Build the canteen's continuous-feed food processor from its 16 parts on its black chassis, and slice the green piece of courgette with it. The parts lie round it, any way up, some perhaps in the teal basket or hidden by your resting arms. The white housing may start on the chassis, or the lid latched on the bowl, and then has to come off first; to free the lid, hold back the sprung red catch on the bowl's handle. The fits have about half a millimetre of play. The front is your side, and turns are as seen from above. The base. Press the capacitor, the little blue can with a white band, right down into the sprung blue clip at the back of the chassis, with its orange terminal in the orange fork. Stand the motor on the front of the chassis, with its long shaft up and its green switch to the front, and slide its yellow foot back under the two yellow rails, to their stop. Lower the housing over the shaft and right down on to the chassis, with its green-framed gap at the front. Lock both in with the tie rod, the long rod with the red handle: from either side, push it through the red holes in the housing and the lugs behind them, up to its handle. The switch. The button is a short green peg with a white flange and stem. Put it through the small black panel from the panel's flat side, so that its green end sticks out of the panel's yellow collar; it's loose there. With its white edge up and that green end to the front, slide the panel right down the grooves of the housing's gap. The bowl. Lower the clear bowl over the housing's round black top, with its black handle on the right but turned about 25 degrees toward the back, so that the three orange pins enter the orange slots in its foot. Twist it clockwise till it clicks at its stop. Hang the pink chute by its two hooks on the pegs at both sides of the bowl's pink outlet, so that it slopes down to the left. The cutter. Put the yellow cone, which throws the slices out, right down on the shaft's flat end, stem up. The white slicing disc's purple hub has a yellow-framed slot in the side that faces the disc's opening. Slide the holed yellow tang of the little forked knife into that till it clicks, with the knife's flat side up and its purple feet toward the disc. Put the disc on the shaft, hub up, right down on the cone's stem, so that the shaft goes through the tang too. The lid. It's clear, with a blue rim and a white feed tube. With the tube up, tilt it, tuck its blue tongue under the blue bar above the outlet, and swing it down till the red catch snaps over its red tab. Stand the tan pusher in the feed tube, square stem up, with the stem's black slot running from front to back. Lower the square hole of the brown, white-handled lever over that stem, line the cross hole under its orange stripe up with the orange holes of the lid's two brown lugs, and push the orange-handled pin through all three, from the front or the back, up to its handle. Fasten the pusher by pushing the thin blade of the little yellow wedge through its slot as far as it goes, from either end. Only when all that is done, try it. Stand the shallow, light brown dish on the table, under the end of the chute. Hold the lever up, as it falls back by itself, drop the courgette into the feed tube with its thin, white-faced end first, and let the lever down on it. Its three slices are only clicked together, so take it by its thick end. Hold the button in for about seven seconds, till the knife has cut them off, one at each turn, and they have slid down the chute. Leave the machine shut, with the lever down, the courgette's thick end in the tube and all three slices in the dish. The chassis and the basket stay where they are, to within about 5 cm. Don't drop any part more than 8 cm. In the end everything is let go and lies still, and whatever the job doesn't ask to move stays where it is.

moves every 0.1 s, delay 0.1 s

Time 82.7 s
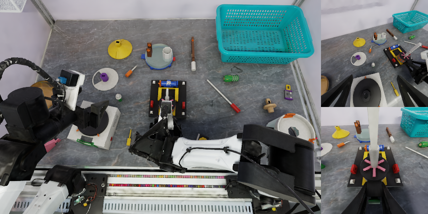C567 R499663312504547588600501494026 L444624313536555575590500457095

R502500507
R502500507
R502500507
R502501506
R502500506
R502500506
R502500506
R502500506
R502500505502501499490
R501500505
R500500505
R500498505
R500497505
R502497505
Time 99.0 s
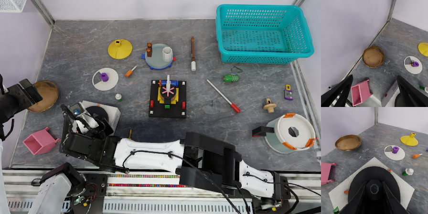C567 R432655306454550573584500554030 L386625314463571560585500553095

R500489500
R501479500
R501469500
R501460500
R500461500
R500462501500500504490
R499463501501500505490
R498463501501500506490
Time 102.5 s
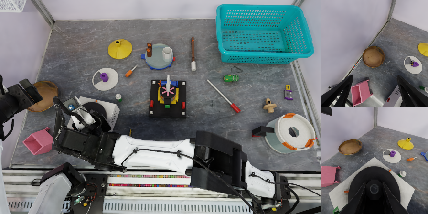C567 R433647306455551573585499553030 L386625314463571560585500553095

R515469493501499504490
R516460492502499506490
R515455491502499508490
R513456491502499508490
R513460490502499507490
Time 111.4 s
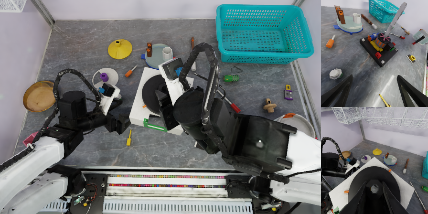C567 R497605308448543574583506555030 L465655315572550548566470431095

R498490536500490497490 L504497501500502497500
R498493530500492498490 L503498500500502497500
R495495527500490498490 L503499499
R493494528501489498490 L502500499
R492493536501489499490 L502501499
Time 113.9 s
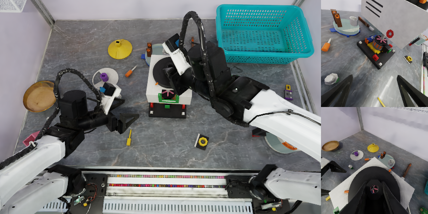C567 R501623336445552565576499565030 L467653315575547546563468429095

R494502501501497502490
R494501501501497502490
R496502500500497501490
R497501500
hold
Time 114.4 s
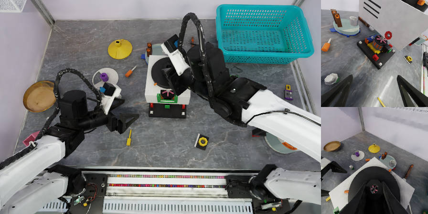C567 R500624336443551564574500567030 L467653315575547546563468429095

hold
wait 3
R500501499
R499503498501500499490
R499504498
R500505498
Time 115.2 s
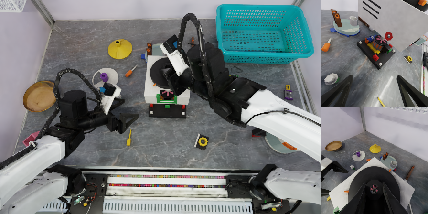C567 R499624335441551563573500568030 L467653315575547546563468429095

R500506499
R500507499
R499505499
R499506500
R499506500
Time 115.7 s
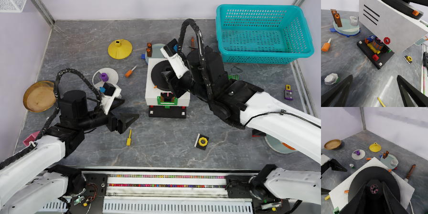C567 R499627335442551563573500568030 L467653315575547546563468429095

R499505500
R499503500
hold
hold
hold
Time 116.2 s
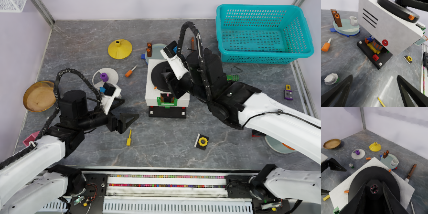C567 R499628335442551563573500568030 L467653315575547546563468429095

hold
hold
hold
R500507500
R500513500
R501520500
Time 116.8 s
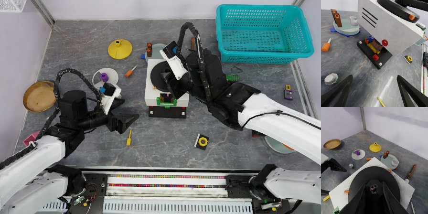C567 R499628335441550564573499568030 L467653315575547546563468429095

R500523500
R500521501
R499515501
R499510501
R499508501
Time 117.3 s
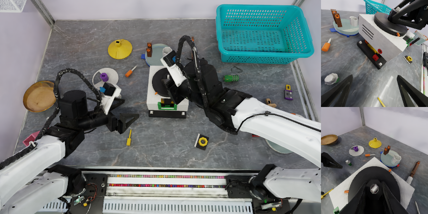C567 R500637335443552563574499568030 L467653315575547546563468429095

R499507501
R500507501
R500508501
R500508501
R500508501
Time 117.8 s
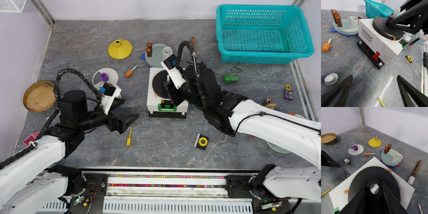C567 R499640335442551564574499568030 L467653315575547546563468429095

R500505501
R500502501
hold
hold
hold
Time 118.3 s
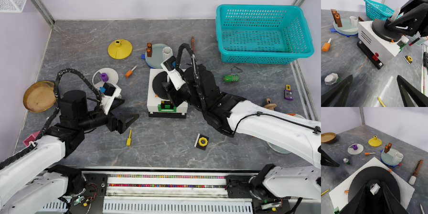C567 R499642335442551564574499568030 L467653315575547546563468429095

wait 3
R501504501
R501507501499500502490
R501507501
R500506500
R500504500
R500503500
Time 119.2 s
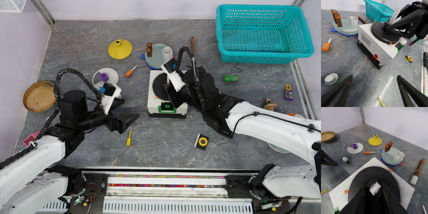C567 R499644335442551564573499568030 L467653315575547546563468429095

R500505500
R500504500
R500503500
hold
hold
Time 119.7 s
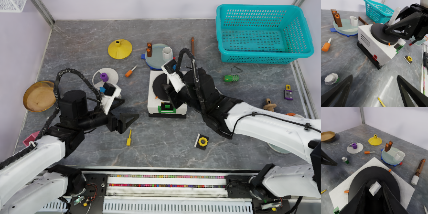C567 R499646335442550564573499568030 L467653315575547546563468429095

hold
R501505500
R501508501
R501508501
R501507501
R501507501
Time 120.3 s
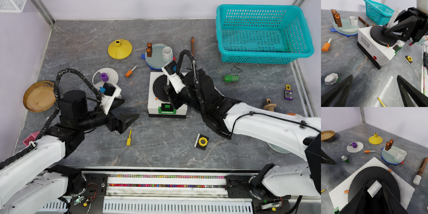C567 R499648335441550563573500568030 L467653315575547546563468429095

R501507501
R501507500
R501506500500501499490
R501508500
R502507500499500498490
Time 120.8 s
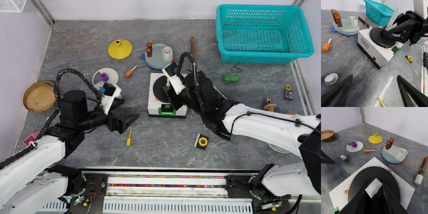C567 R499650335441550563573501568030 L467653315575547546563468429095

R502507500
R501507500
R501506500
R501507500
R501506500
R501507500
R501506500
R501506500
R501505499499500498514 L490488500501495504500
R501503499499500498514 L481476499503490507500
R501502499499500498513 L478468499505489508500
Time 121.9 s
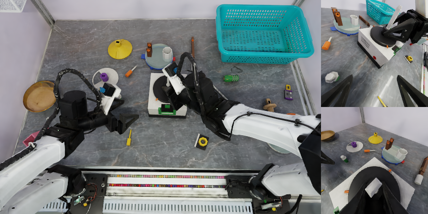C567 R499649335441549564573501568036 L465653315573549547565469431095

R506501494498500497500 L474462502506487510500
R510499489497500497500 L472465501504486511500
R513497487497500497500 L472471498502487512500
R516496483497500497500 L471469497503486512500
R518498481496500496500 L470468496503485513500
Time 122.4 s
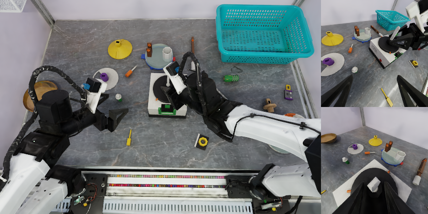C567 R500646335440547565573501568043 L457639315560551562578482440095

R518503481495500495500 L472469496503486512500
R528504478492501491500 L473468497504488511500
R537505476488502488500 L475471497503489510500
R543507475486502487500 L477473497503490510500
R548514475485502486500 L484479498503493507500
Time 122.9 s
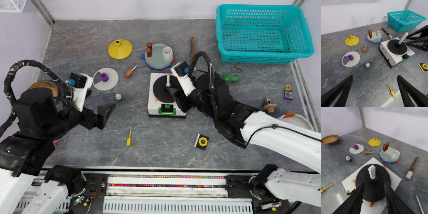C567 R507640330441548565574501567043 L448629314543555571587494452095

R550523475485501486500 L490485498503495505500
R552527475484500486500 L494490499503497503500
R553531474484499486488 L496489500504499502500
R551531473484498487488 L498487501504500501500
R549532472485497487493 L499487501504500501500
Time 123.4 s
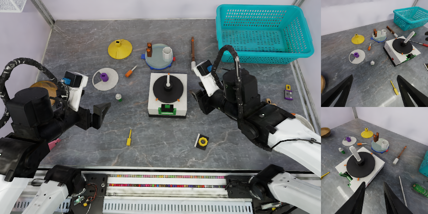C567 R525640327449558564578501562035 L445628313537558573590498457095

R548533472485497488500 L500487501504500500500
R547533472485497489500 L499489501504500500500
R545532472484496490500 L499494501
R530527473486495492500 L500498501
R528527472486495493500
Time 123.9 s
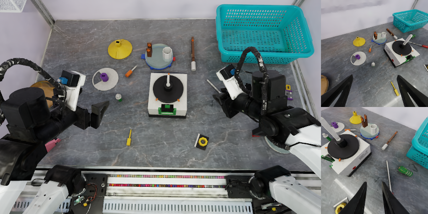C567 R545645324458567560581498559031 L444625313536555575590500457095

R530528472486495493500
R538530473485496493500
R527526474486496495500
R522528473485495495500
R521529473484495495500
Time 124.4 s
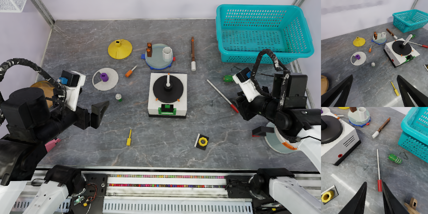C567 R559650322464574557582496557031 L444625313536555575590500456095

R524530474484496496500
R522527475485497496500
R509520476487495498500
R503519478487495499500
R502519479486496499500
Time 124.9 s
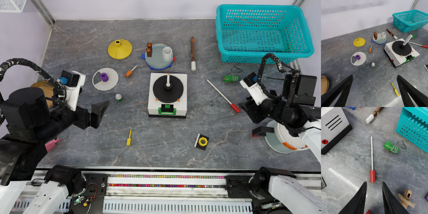C567 R568656321469580552582495557031 L445624313536555575590500456095

R504519480486498499500
R503516481487499498500
R504513483488499498500
R505513483488500498500
R506513484487500497500
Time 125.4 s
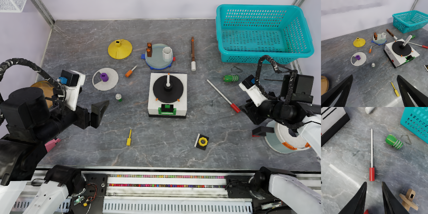C567 R570661320470583546581496559031 L445624313537554576590500456095

R506511485488500497500
R504508485489500498500
R502506484490500499500
R501504483491500499500
R500504483491499500500
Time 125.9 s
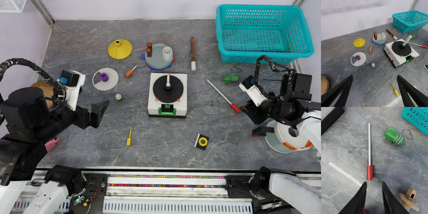C567 R572663320473586544581496558031 L445624313537554576590500456095

R500504483491499500500
R499504483491499500500
R498504484491500500500
R498505484492500501500
R498505486493500501500
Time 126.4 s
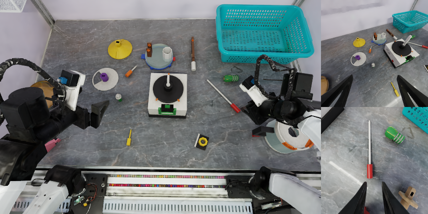C567 R572663319473587542581497558031 L445624313537554576590500456095

R498504489495500501500
R498502493497500500500
R499501497
hold
hold
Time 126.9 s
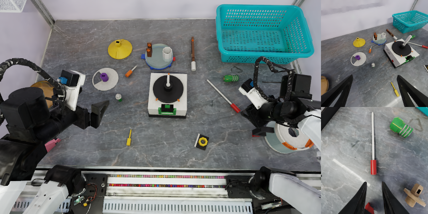C567 R572664315473589537581501558031 L445624313537554576590500456095

hold
hold
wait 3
R496508504500499500500
R493514507499498500500
R491517507
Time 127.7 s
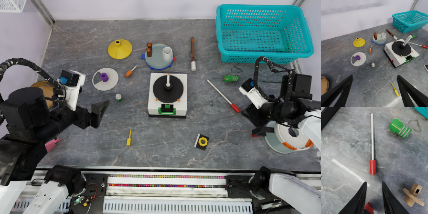C567 R572664316473589538581500559031 L445624313537554576590500456095

R491520505
R493518504
R495517503
R496514501
R496513500
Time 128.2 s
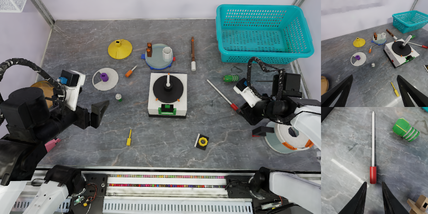C567 R570668319473589537580500560031 L445624313537554576590500456095

R496514499
R495516499
R495517499
R496515498
R497512498
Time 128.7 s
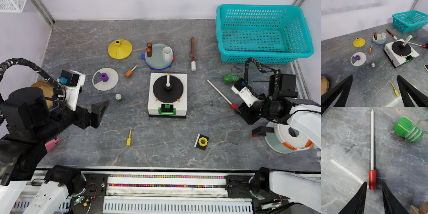C567 R569671321473589537580500560031 L445624313537554576590500456095

R497509497
R497508496
R497509495
R497509495
R498508495
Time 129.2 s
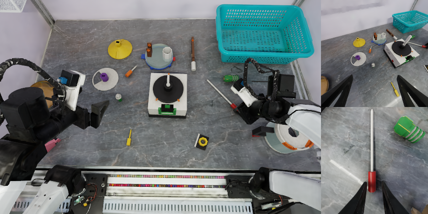C567 R568672321473589537580500560031 L445624313537554576590500456095

R499505497
R500501499
R500500500
hold
R500500499500499500469
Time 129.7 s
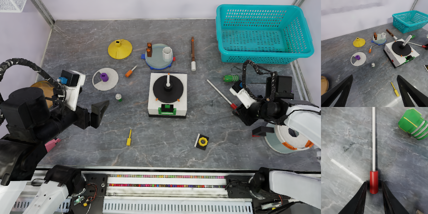C567 R568673320473589536580501560031 L445624313537554575590500456095

R500500499500499500469
R500500499500499500486
R500500499500499500486
R500500500500499500486
R499490499
R500480499
R500470499
R500462502
